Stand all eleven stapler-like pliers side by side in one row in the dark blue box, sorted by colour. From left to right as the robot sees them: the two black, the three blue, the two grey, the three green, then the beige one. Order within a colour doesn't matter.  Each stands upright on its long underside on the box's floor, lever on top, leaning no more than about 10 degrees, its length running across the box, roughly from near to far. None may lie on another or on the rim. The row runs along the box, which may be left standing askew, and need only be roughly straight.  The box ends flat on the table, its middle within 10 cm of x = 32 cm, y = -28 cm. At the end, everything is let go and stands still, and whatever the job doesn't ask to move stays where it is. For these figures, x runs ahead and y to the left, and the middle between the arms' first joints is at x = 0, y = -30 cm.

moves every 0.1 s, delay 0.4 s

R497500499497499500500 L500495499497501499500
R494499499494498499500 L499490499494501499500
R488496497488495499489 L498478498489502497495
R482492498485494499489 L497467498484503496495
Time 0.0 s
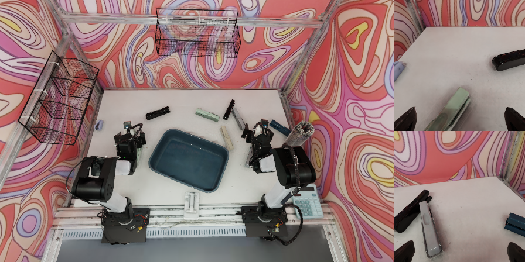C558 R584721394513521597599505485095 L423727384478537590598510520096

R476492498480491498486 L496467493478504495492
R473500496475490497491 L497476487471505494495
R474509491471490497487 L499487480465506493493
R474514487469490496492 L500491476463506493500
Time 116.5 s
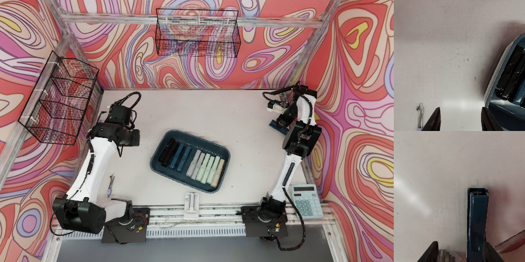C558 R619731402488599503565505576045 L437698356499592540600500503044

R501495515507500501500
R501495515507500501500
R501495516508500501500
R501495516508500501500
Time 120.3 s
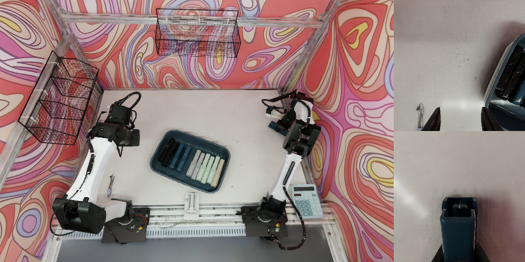C558 R621745403486599504563506577025 L437698356499592540600500503045

R499477515507502501490
R494459520511506504490
R489442524515510508490
R481431522517515512490
R477420521519517513490
R482430518517514510490
R470434511516516508490
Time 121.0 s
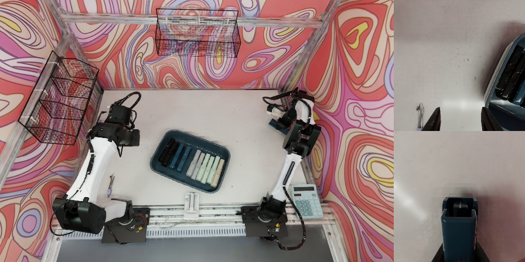C558 R621741406485599508565504576025 L437698356499592540600500503045

R456442503513518508490
R448456495509518506490
R450462498510516503490
R458471499509516501490
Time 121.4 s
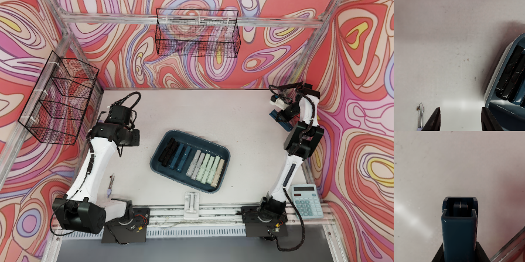C558 R616726409477595521575504566025 L437698356499592540600500503045

R476479503508513499490
R479482502507513498490
R477483500507514497490
R469483494506514496490
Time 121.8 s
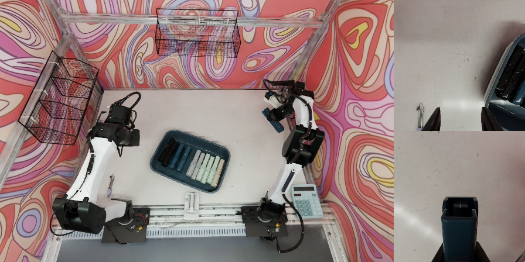C558 R600717402475594524583508555025 L437698356499592540600500503045

R475479499508511497490
R476479501509512497490
R476481499508514497490
R471484494506515497490
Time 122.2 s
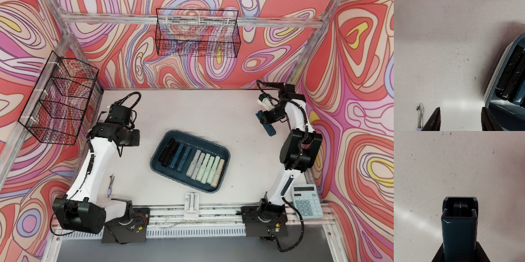C558 R590718397478595523588509546025 L437698356499592540600500503045

R475483499507511497490
R475482499508512498490
R475483498507514498490
R469484493506515498490
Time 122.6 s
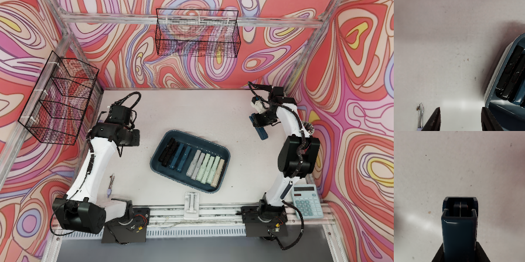C558 R580717391482596523592508538025 L437698356499592540600500503045

R474483498507512499490
R475484496507513499490
R474485494506515499490
R469486490505516499490
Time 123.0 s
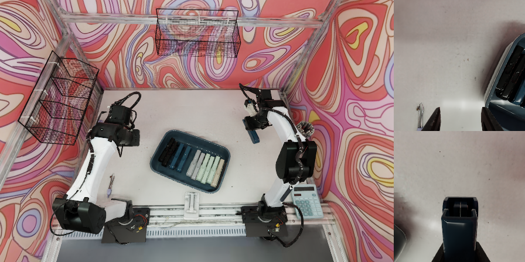C558 R570716386487597522595506530025 L437698356499592540600500503045

R473485494506512499490
R475486492505513500490
R475486491505515499490
R470486487505516499490
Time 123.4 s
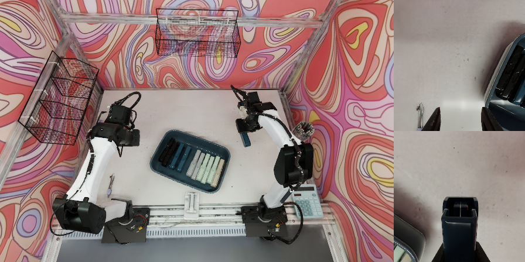C558 R560716381490597522597505522025 L437698356499592540600500503045

R474486491505513500490
R474485492505514500490
R473485493505516500490
R467484492506516500490
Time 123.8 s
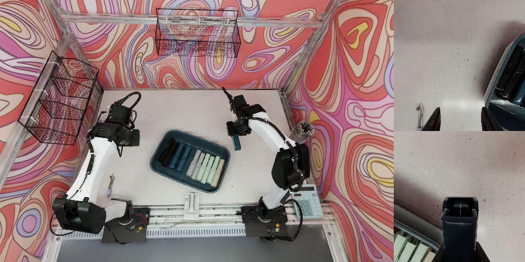C558 R550716375494598520599503513025 L437698356499592540600500503045

R471486496506513501490
R472490496504514500490
R471492495504515500490
R465491493504516500490
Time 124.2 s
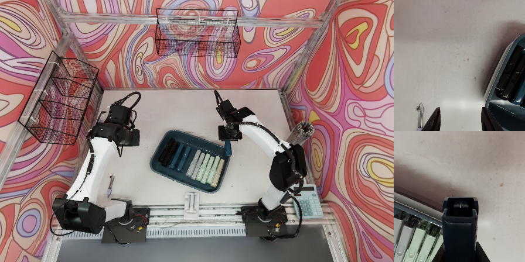C558 R540715368498598519600502504025 L437698356499592540600500503045

R470491494504512500490
R471491495504514500490
R470491494504515500490
R465492491503516500490
